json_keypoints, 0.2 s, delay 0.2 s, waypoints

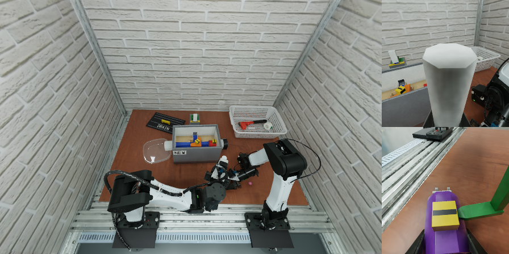R 168 -115 23, -31 86 -40, 94 34 0, 45. L 187 -74 235, 94 -34 -5, -34 -94 -5, 20. Camera -140 71 865, 65 -1 -76, 0 -100 2
{"right": {"points": [204.5, -218.3, 70.9, 136.9, -125.6, 22.9, 198.4, -103.6, 23.1]}, "left": {"points": [74.3, -33.3, 240.8, 180.1, -93.0, 234.1, 193.8, -55.4, 236.1]}}

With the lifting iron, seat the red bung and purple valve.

{"right": {"points": [204.4, -218.4, 70.7, 139.7, -124.5, 23.0, 195.6, -104.7, 23.0]}, "left": {"points": [79.0, -27.4, 237.8, 185.7, -83.6, 231.0, 195.6, -58.4, 231.8]}}
